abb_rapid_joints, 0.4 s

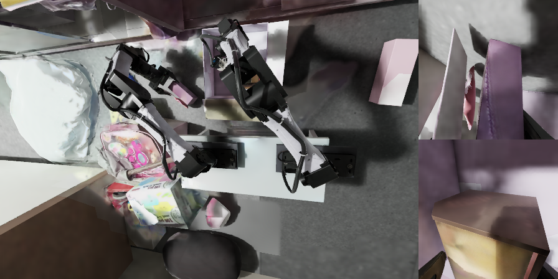R joints 34 162 104 -51 -14 -56, 290 66 94, -39 3 -92, 92 -3 -39, 92. L joints 41 177 127 -80 -2 -20, 245 397 89, -52 -39 -76, 79 -55 -25, 62. Camera 266 -65 987, -27 31 -91, -6 -95 -30
T_ROB_R: MoveAbsJ [33.6,161.6,103.6,-50.9,-13.6,-56.3], vmax, fine, tool0;
T_ROB_R: g_MoveTo 91.6;
T_ROB_L: MoveAbsJ [40.8,176.9,126.6,-80.1,-1.9,-20.1], vmax, fine, tool0;
T_ROB_L: g_MoveTo 62.2;

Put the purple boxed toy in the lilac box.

T_ROB_R: MoveAbsJ [33.3,164.1,103.0,-50.5,-13.1,-57.0], vmax, fine, tool0;
T_ROB_R: g_MoveTo 50.8;
T_ROB_L: MoveAbsJ [40.8,176.7,125.6,-79.2,-1.9,-20.1], vmax, fine, tool0;
T_ROB_L: g_MoveTo 22.0;
